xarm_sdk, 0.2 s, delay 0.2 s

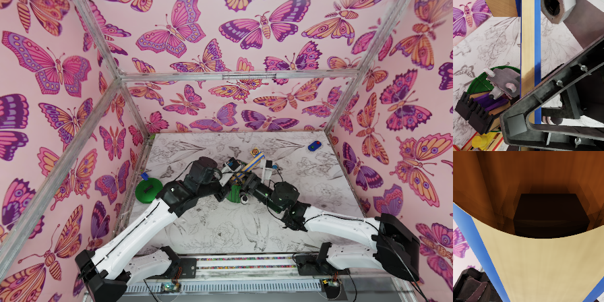R 260 32 284, 65 76 4, 32 -22 -92, 67. L 239 54 277, 48 -65 -59, -83 -56 -6, 15. Camera -105 73 888, 62 0 -78, -2 -100 -1
right.set_servo_cartesian([260.0, 31.7, 283.6, -87.4, -22.5, -41.4])
right.set_gripper_position(607)
left.set_servo_cartesian([239.0, 53.6, 277.0, -174.1, -53.5, -60.6])
left.set_gripper_position(139)

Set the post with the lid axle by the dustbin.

right.set_servo_cartesian([257.1, 26.2, 270.5, -89.8, -22.3, -40.7])
right.set_gripper_position(616)
left.set_servo_cartesian([250.2, 68.1, 271.8, -171.0, -51.8, -58.7])
left.set_gripper_position(0)
